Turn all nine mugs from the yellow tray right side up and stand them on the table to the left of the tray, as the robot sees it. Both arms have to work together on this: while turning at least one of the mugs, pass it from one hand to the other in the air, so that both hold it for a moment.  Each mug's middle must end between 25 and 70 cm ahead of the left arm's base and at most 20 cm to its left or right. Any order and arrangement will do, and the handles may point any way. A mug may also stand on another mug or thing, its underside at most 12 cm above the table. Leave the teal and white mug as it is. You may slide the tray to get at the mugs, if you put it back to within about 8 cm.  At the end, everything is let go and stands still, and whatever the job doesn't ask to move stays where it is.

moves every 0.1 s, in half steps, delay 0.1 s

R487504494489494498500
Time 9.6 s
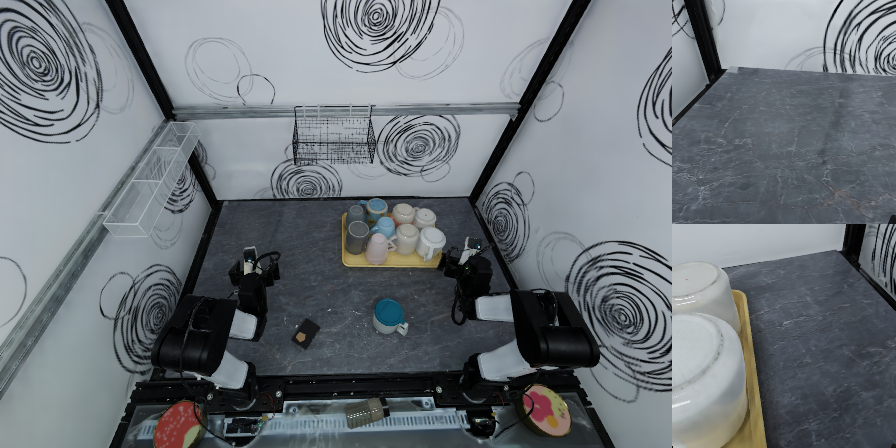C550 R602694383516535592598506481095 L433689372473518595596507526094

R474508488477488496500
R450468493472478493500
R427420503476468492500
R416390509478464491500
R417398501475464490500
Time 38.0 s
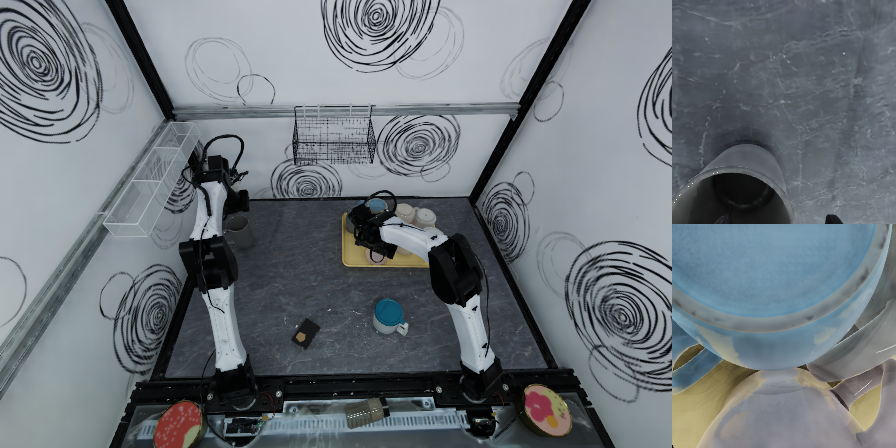C550 R537705398522587544590500456094 L415680418502589545599492512040

L501506497
L501506497
L501506497
L501506497
L499506498
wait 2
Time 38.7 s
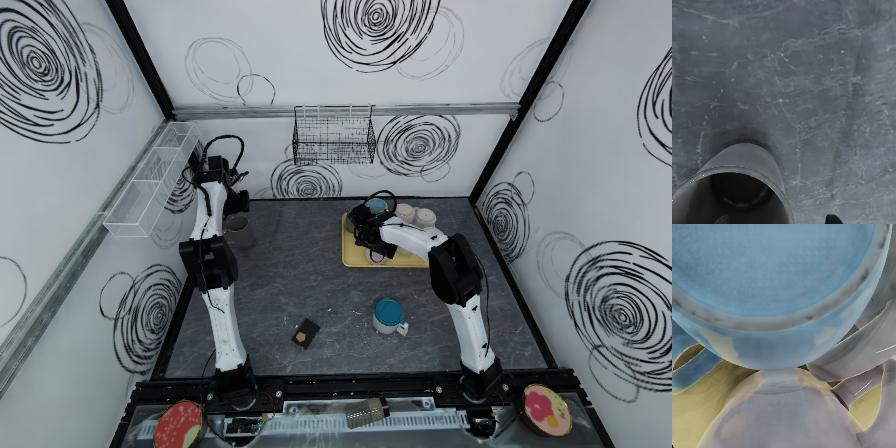C550 R537705398522587544590500456094 L415680418503590544599491511040

hold
R500498500500500500460
R501498502500500500460
R498498501500500500460
R498498501500500500460
R499498503502500499460
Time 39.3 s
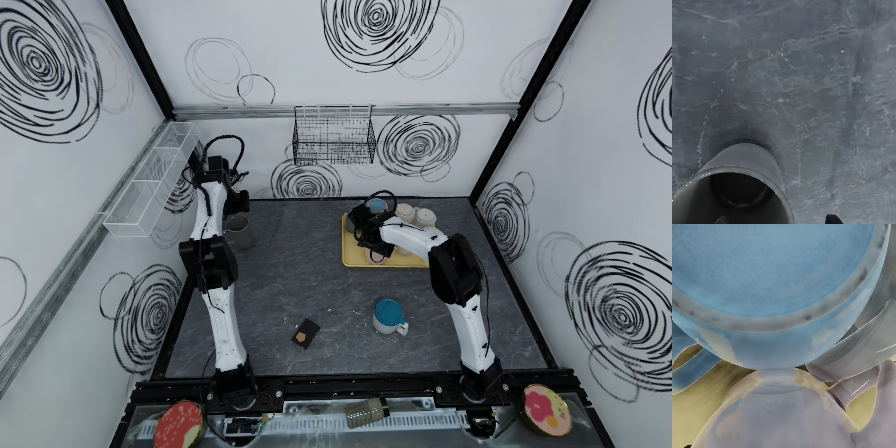C550 R537705398522587544590500456075 L415680418503590544599491511040

R499498503502500499460
R501496497500500500490 L505498502503500497500
R504492492497500499490 L511494507506500493500
R498470484496500499490 L534476507513502478500
R493446475494500500490 L555454510524502466500
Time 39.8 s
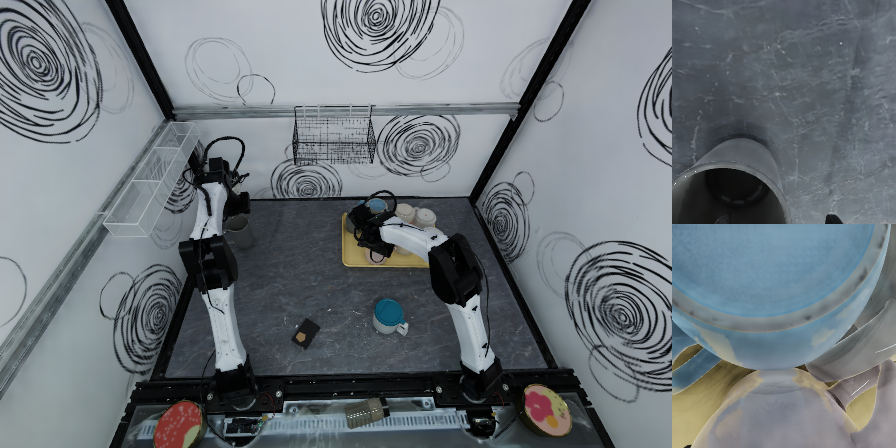C550 R537705398522587543590500456075 L416682417505590543599489511040

R472428476493496515490 L569442496527502456500
R455416482495494532490 L575436485525500452500
R446414492500494547490 L575438483523500453500
R445408501504494556490 L571444485521500454500
R451396505506494562490 L573450484521502452500
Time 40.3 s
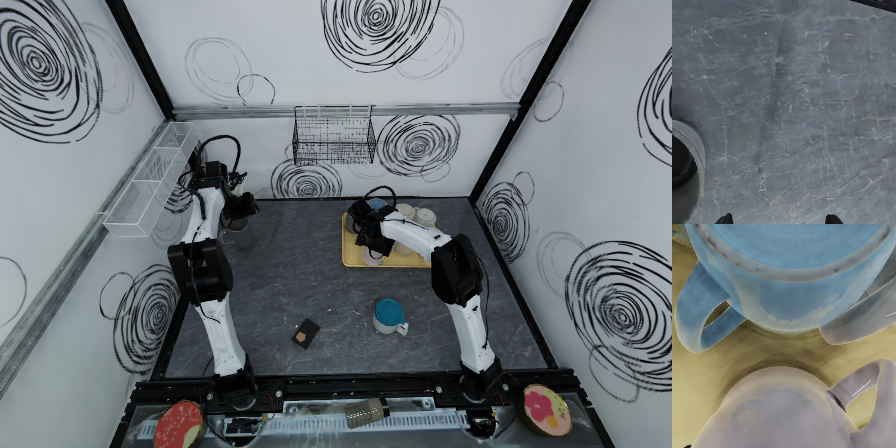C550 R532700394509593535591506459075 L429674409529581551592462508040

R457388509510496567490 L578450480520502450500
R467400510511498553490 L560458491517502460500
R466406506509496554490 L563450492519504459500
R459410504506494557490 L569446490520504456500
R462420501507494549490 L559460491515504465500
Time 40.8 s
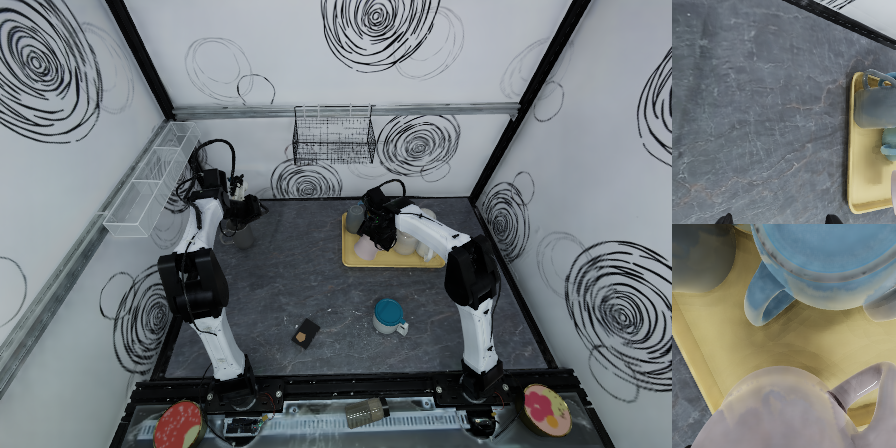C550 R528689396482592535585533458045 L440669403547568556580440505040

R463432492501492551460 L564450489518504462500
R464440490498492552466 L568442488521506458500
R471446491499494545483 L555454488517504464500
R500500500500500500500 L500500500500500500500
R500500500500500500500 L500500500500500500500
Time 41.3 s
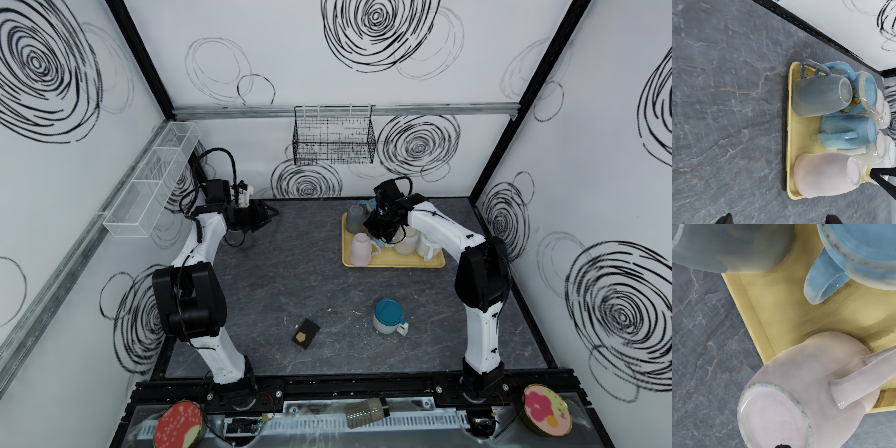C550 R526685397464587532577548458000 L450663397559556559568427501040

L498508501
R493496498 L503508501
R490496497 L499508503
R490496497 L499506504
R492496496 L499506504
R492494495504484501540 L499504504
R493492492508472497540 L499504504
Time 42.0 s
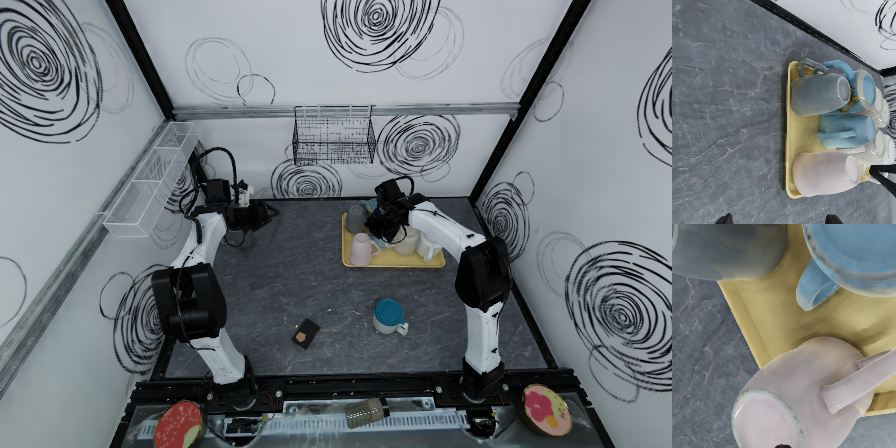C550 R527685397465588532578546458014 L449664397558557558569428501040

R497488491512460493540 L499504504
R498482488514452493540 L499504504
R501476485516448492540 L499504504
R505470485519444493529 L499504504
R509462488521444492513 L499504504
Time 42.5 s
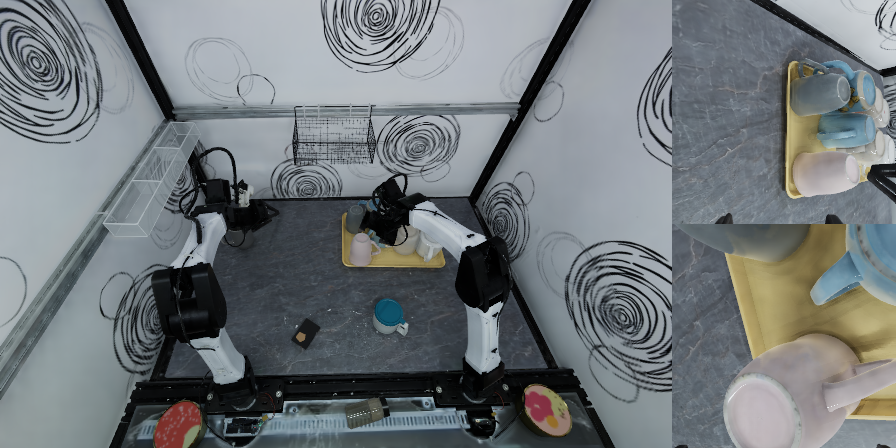C550 R527685395463588528589543482090 L449664397558557558569428501040

R510454486523442494505 L499504504
R508448486525440493500 L499504503
R507444485526440495500 L499504503
R507438485526440495500
R506438483526440495500
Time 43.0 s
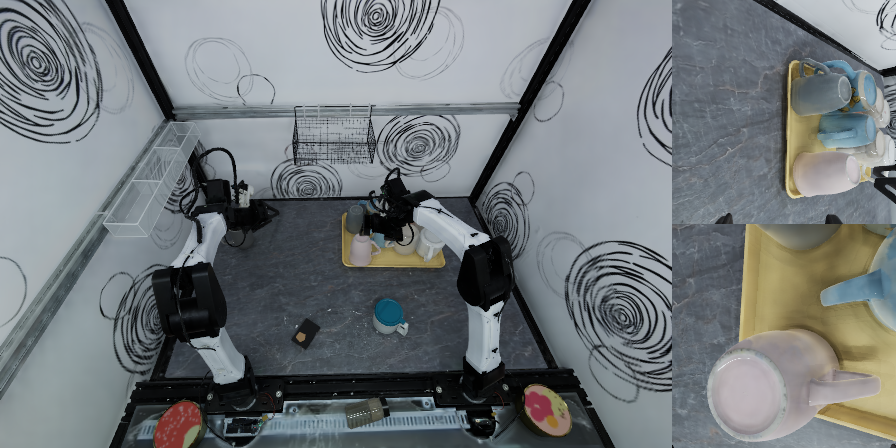C550 R529684393461589523592537513094 L449664397558557558569428502040

R508436482526440497500
R508438480524440496500
R509440478524440496500
R509438478524440496500
R510446475522440496500
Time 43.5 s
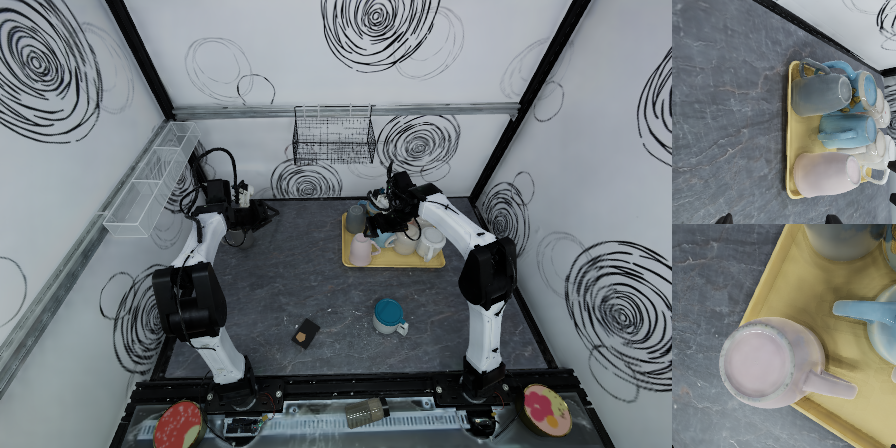C550 R531678392458589520582527551094 L449664397558557558569428502040

R510450475521440494500
R511452477519444495500
R509456478518446496500
R504468482516454496500
R502480487512460498500
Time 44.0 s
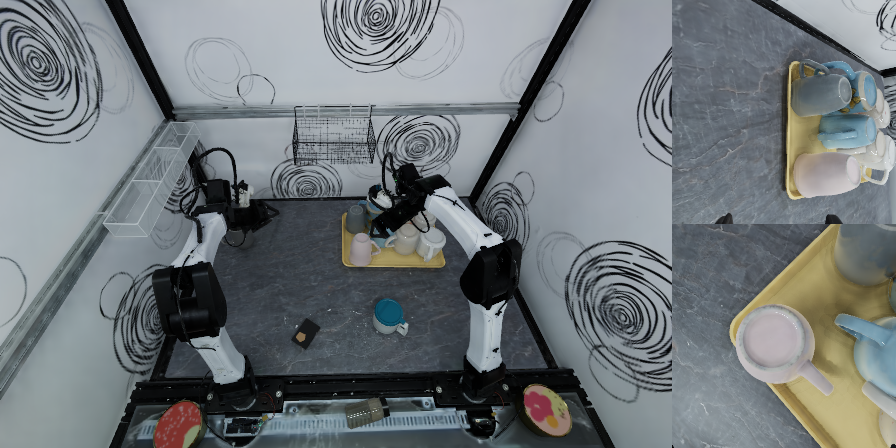C550 R534671391457588518563515577094 L449664397558557558569428502040

R494502489506472498500
R488512491503482501500
R485520493499488503500
R483524494497492503500
R483526495497494503500
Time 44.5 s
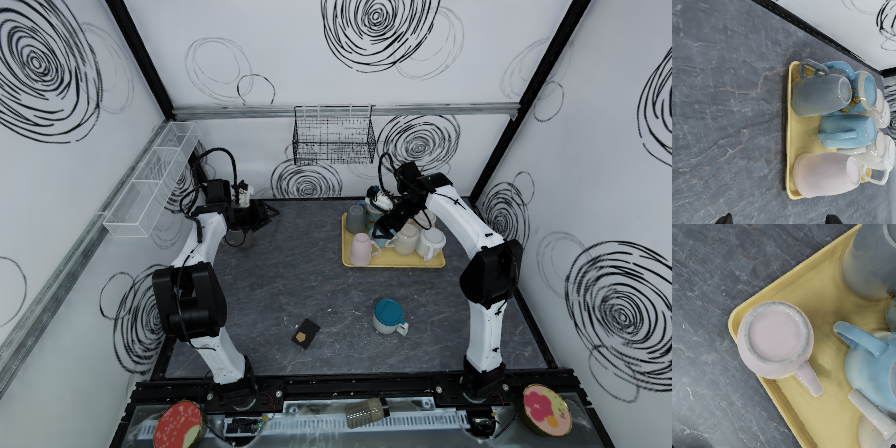C550 R534671391457589517555510583094 L449664397558557558569428502040

R485524495495496504500
R483524494495496504500
R482524492495496504500
R481524490494496502500
R482520492494496502500
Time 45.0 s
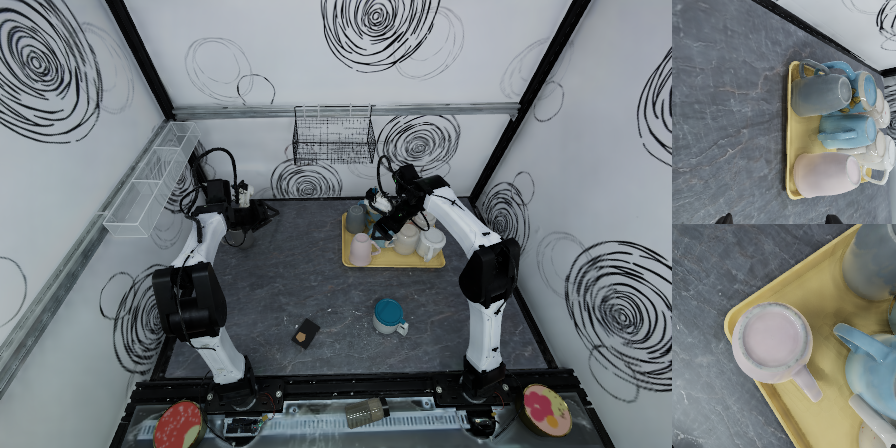C550 R533674391457589517554511583094 L449664397558557558569428502040

R484514491495496504500
R488510491497496503500
R488506491
R488506491
R490506491
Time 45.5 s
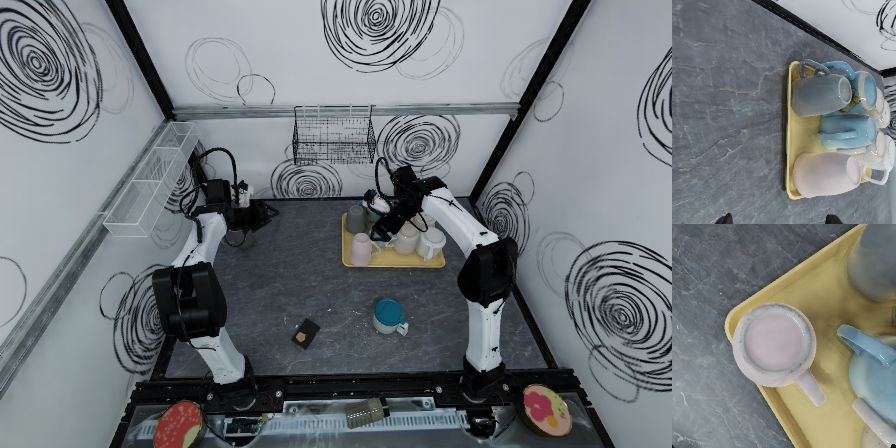C550 R532675391457589516554511584094 L449664397558557558569428502040

R490506491
R493504492
R494500496
R497496499
hold
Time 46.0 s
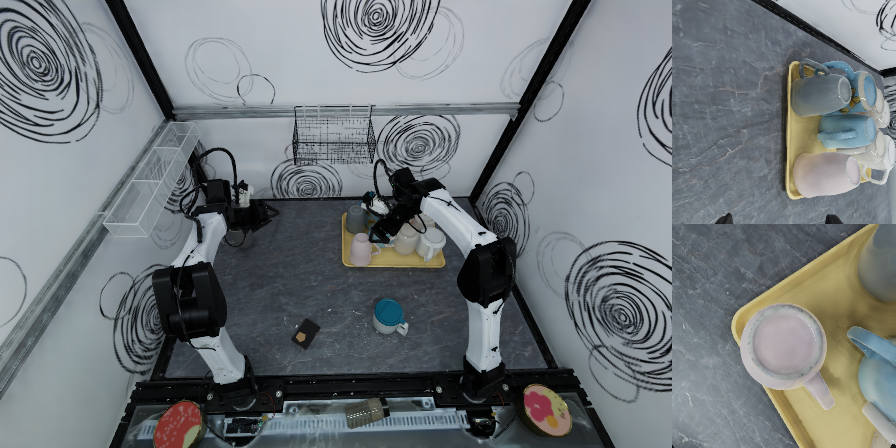C550 R531676390456589514552513584094 L449664397558557558569428502040

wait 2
R493508509500502500500
R487518516503504501500
R473544520500504500500
R464570524495506498500
R469574520492506496500
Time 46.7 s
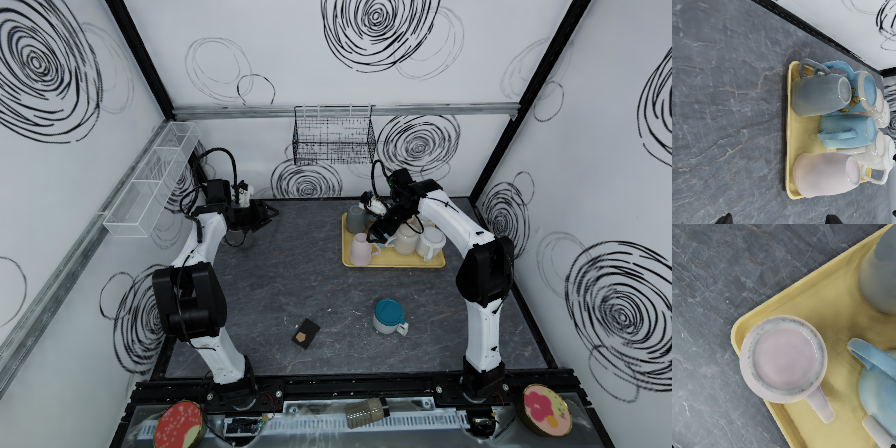C550 R528679392454588515551512585094 L449664397558557558569428502040

R473580519492506495500
R476570517494508496500
R480558516496508495500
R483556513498506494500
R489552510498506494500
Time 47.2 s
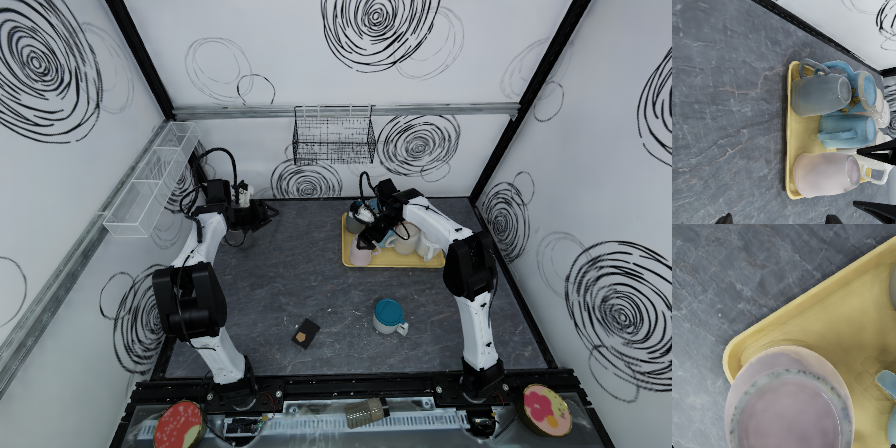C550 R522691393455589510551516584094 L449664397558557558569428502040

R493548509498506494500
R495542510498506494500
R499534509500506494500
R500532506500506494500
R499530504498506494500
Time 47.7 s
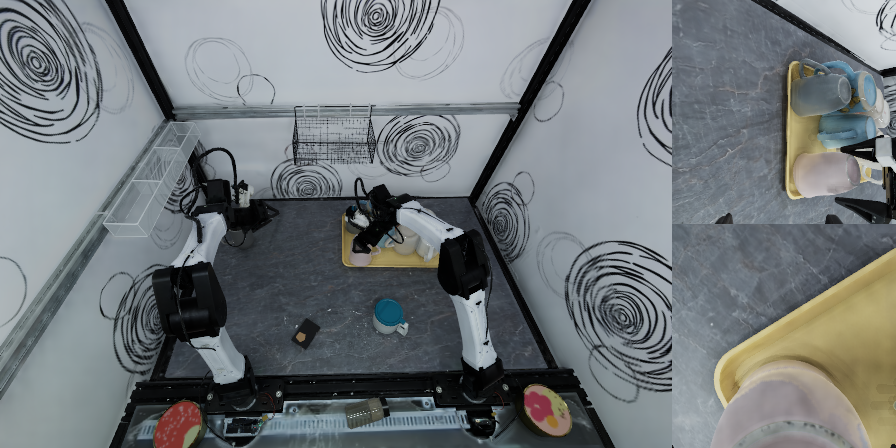C550 R519697394456589510551516585094 L449664397558557558569428502040

R499532504498506494500
R499534504498506494500
R501532504498506494500
R504528505498506494500
R506524504498508494500
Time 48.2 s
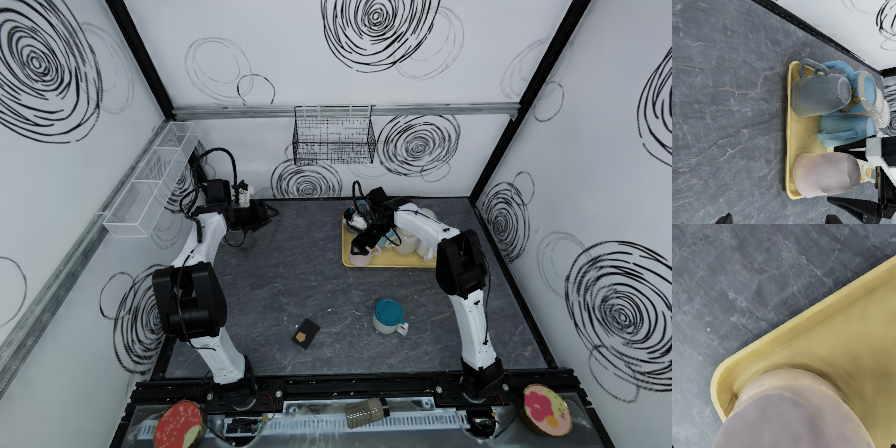C550 R518700394455589509551516585094 L449664397558557558569428502040

R508520504498508494500
R508520504498506494500
R508516504498506494500
R508516504498506494500
R507514502498506494500
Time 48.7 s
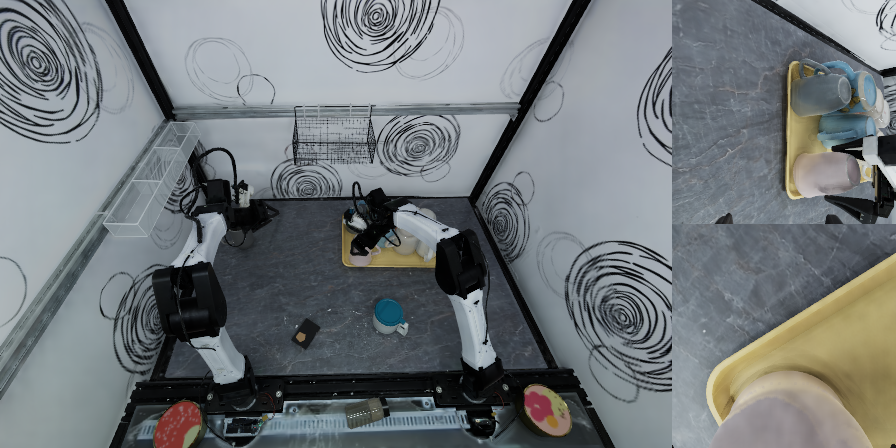C550 R518701394456589510552516584094 L449664397558557558569428502040

R505510502
R503506501
hold
hold
hold
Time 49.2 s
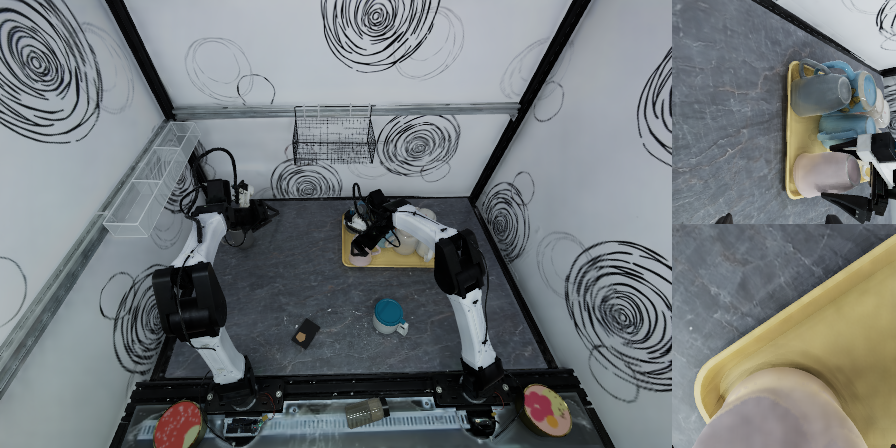C550 R519703395458590510554516583094 L449664397558557558569428502040

hold
R499498498500498500460
R499498498500498500460
R499498498500498500460
R499498498500498500460
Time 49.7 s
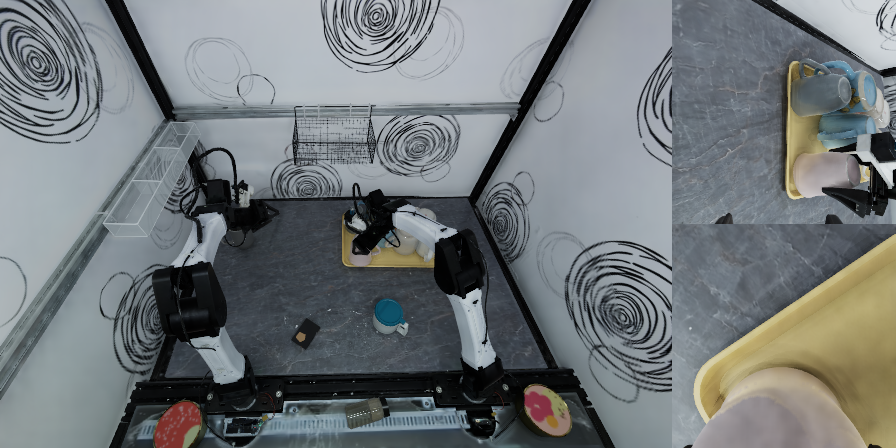C550 R519703395458590510554516583075 L449664397558557558569428502040

R499498498500498500460
R499498498500498500460
R502496495497500499490
R503494490
R508468482492500496490
R513444476488500496490
R505416479487502500490
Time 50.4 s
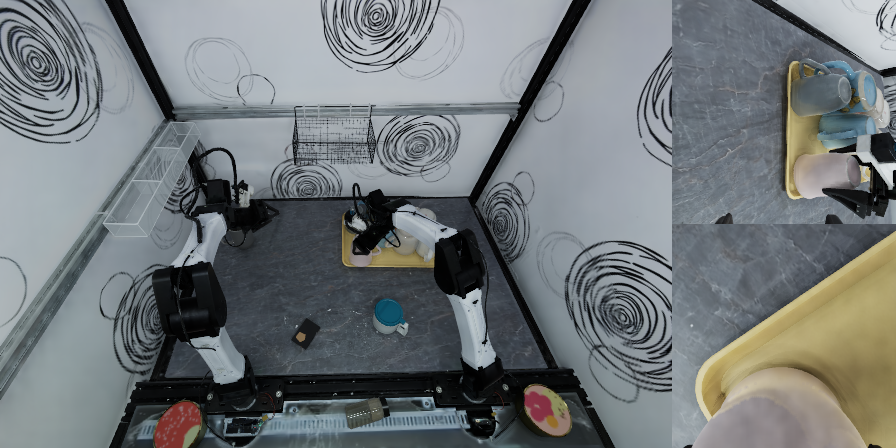C550 R519703393460591508554517582075 L449664397558557558569428502040

R493392492493504509490
R489398500498506511490
R482408496489514521490
R477422489476522528490
R478430487466528534490 L501496502
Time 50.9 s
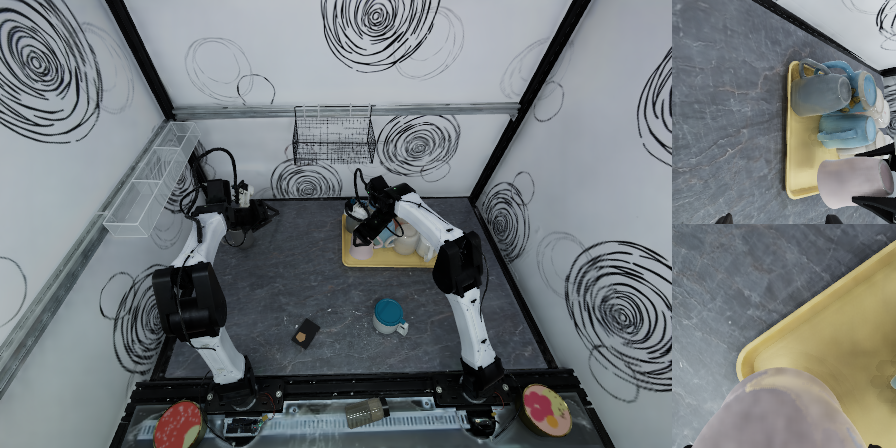C550 R518689393458591505557521580075 L449664397558557558569428502040

R477432485462530537490 L501494504504500499500
R482430485459532539490 L510472505514498491500
R485426488459534540490 L519452506525496480500
R482424492462534542490 L535432485532496471500
R480422492463534543490 L544406469543496465500
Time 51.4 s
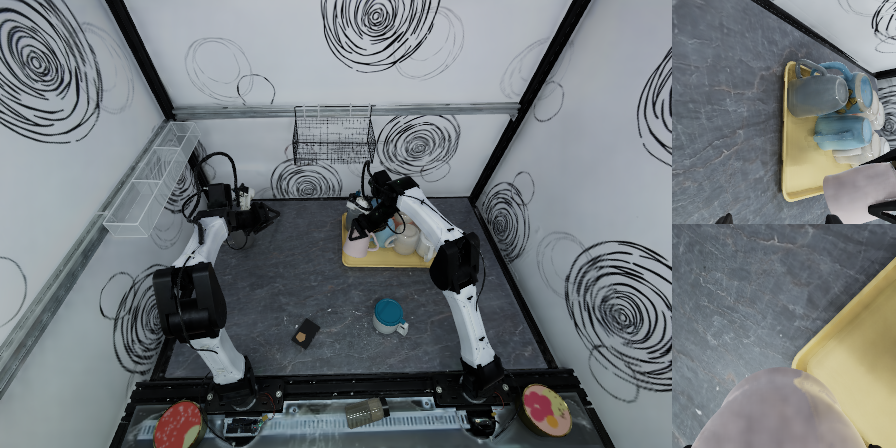C550 R515682391445583495565546561075 L451666397560553560565424502040

R481428494473524537490 L539404477539498473500
R480424497476522539490 L541406472537498472500
R478418499476524541490 L543416465534496471500
R481422501483520536490 L536440464525496474500
R484412502485520540490 L538432458526496471500
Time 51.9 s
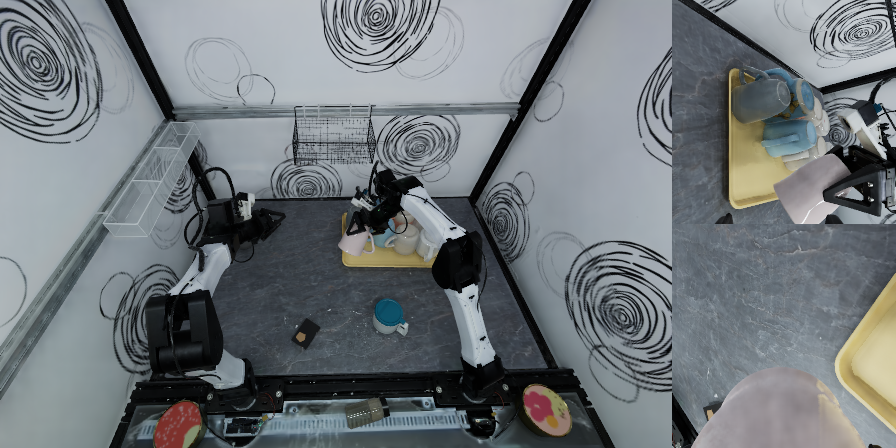C550 R513680391434574490566565538075 L458659388566533568551414492040

R482394502484522544490 L537422457531496469500
R484388502492518541490 L531434461527496475500
R484374502491520544490 L533430456528496473500
R481364501490522548490 L534426453529492468500
R485374499494518543490 L526440461525492474500
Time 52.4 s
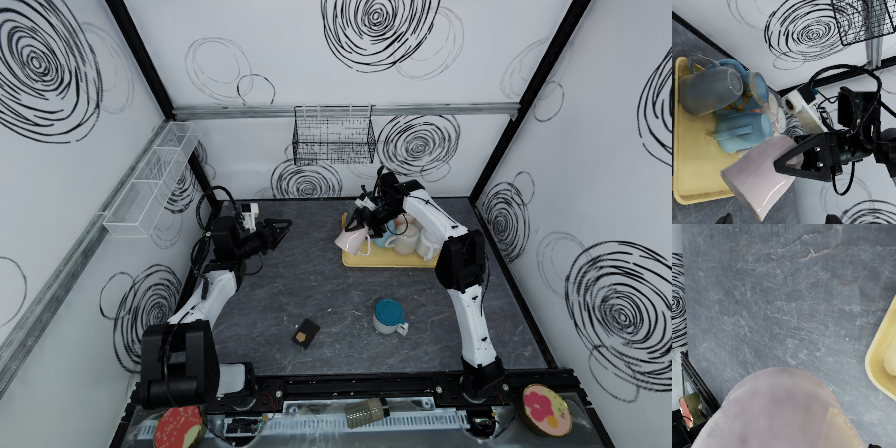C550 R511678391424564489562577514075 L467654376570514570534407484040

R485370499491518546490 L525436459525490470500
R485366501490520548490 L523432458528486466500
R489368493484524550490 L534450441525486463500
R490364491484524550490 L537454438523486464500
R492368496495516544490 L516450462521486471500
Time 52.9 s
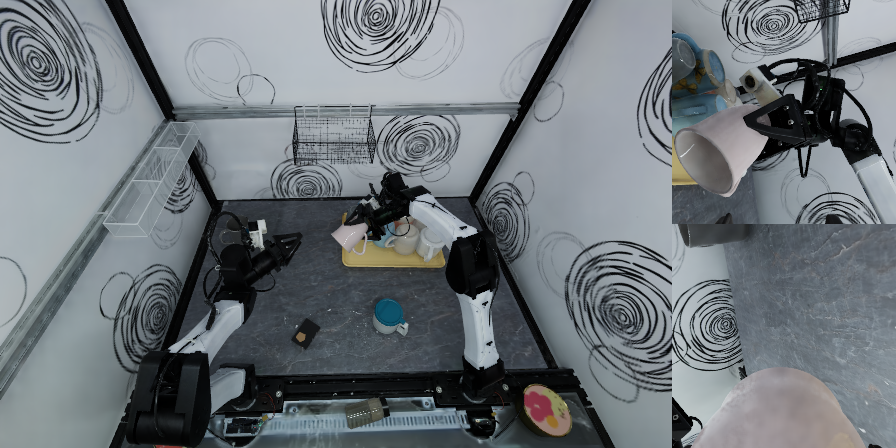C550 R510673389415552494552584488075 L477653363571498570518404478040

R490368497499512543490 L513458478517486477500
R493374494498512541490 L517466487512488481500
R497384486495510538490 L524478485509492484500
R499386485496510536490 L520474497508492486500
R499386485502506533490 L511468513509490490500
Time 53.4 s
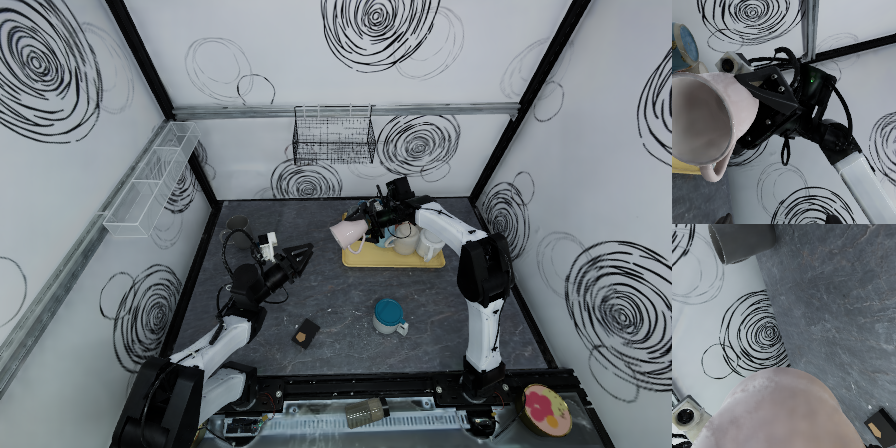C550 R509669389410543498542586471075 L483654358571492570511403478040

R499390485505504532490 L508468521510490492500
R499392485508502529490 L508468523508490493500
R499396485510500528490 L508458521512492491500
R500398487516498526490 L502448518514492493500
R501402485515498524490 L501446521516492492500
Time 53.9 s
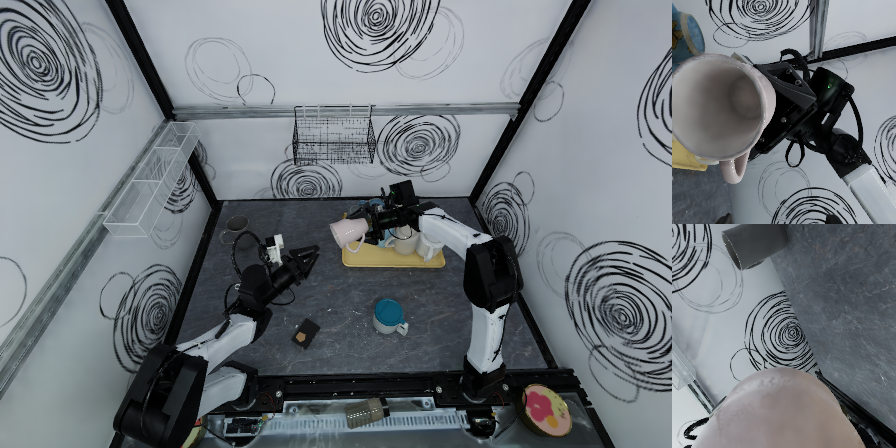C550 R509667387407538502534584458075 L487657359571494570511402481040

R501402485517498524490 L504444522516492492500
R500404483517496524490 L506448523514494493500
R502402487519496523490 L503448520514492493500
R500404489523494521490 L497446516516492492500
R501404491525494521490 L496448512514492493500
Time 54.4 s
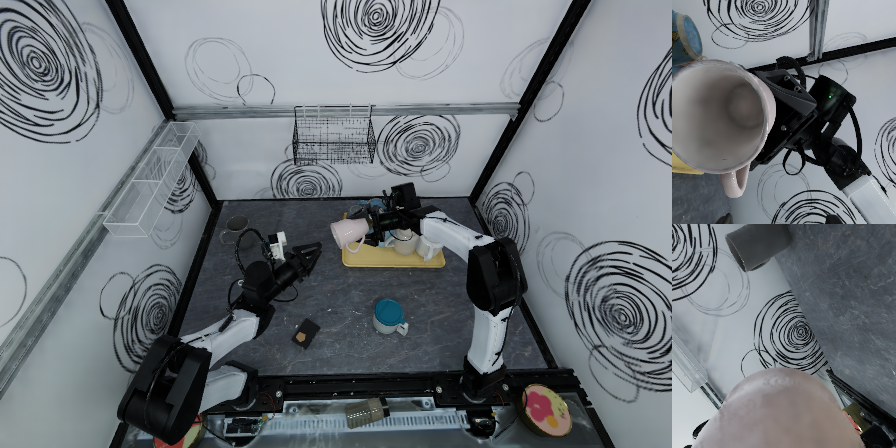C550 R510667387407536503530583453075 L489656361571493570510402481040

R502404489525492521490 L494450513514492493500
R502406489524492519490 L494450513514492493500
R502406489524492519490 L496450512514494493500
R500414489523492517490 L495456508512494493500
R499432492520494514490 L498472505509496495500
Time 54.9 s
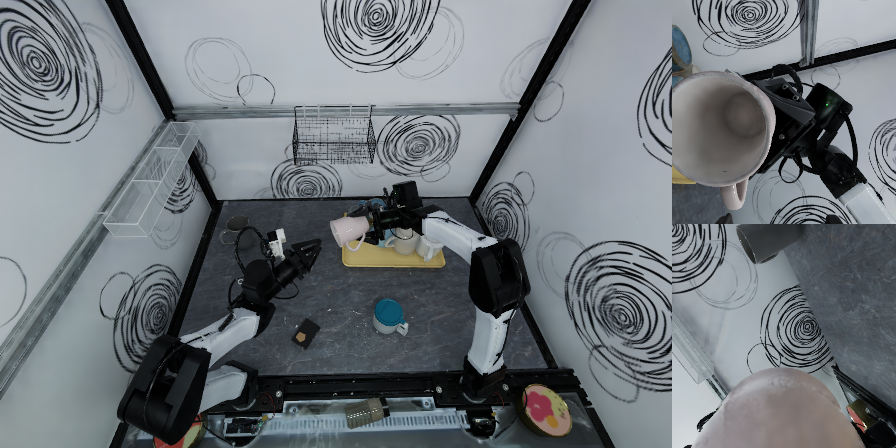C550 R509662386405532503528586457075 L488653362569490571509403477040

R499460498514496508490 L498490501
R499488504506500504490 L500496500
R501504508
R501508508
R501510508
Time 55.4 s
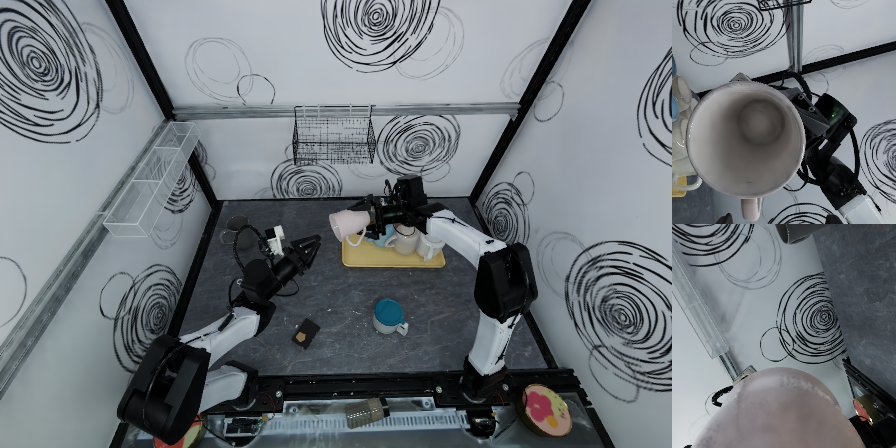C550 R509654384403526502524590464075 L488650363568486572508404474040

R502512506
R502512506
R502512506
R499512504
R499510504
R499512504
R499510504
R499510504
R499510503
R499510503
R498508501
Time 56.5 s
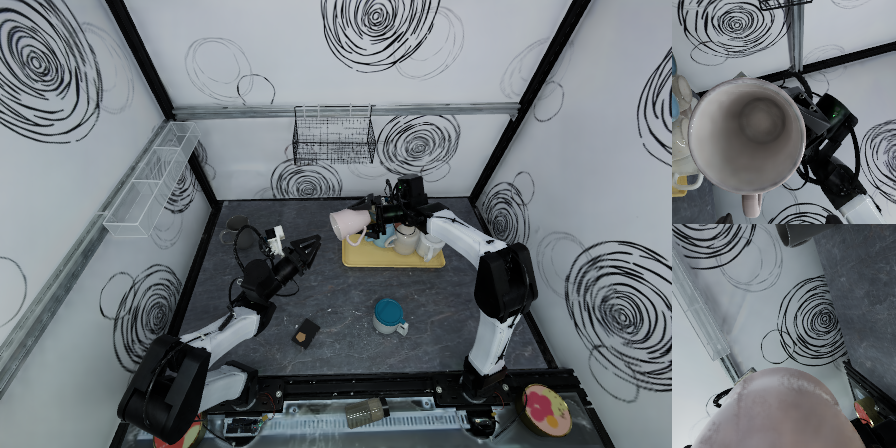C550 R509654385404526503524590464075 L488650363568486572508404474040

R498508501
R500504500
hold
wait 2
L507498512
L515494524501496502500
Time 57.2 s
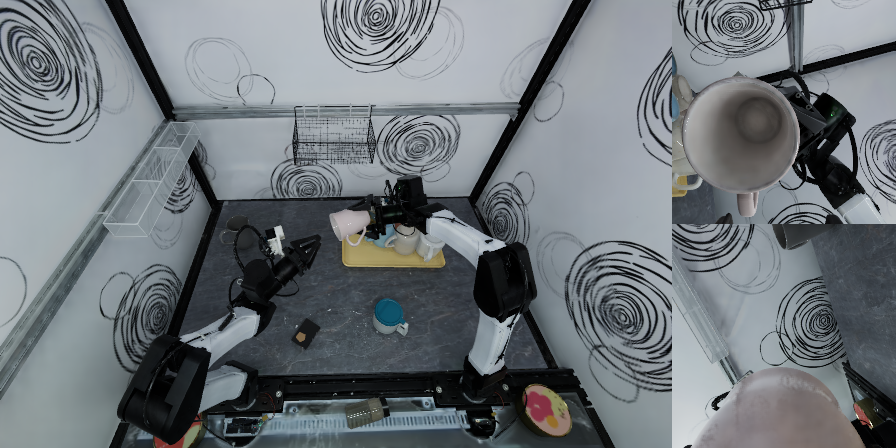C550 R509655385404527503524590464075 L488650363568487572508404475040

L535484543
L548474555505496502500
L540476551505496502500
L541480553505494502500
L544482556503496503500
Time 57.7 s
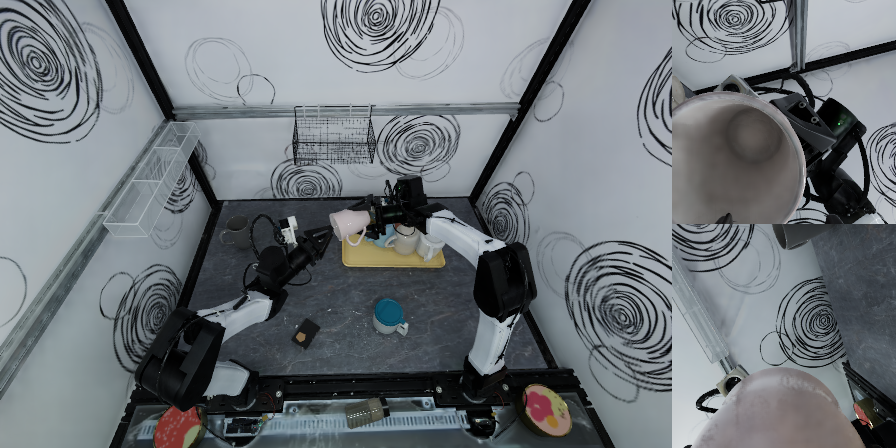C550 R509655385404527503524590464075 L497648372569487571508403475040

L533484543
L527488539
L525492533
L526496531501498502500
L520500525
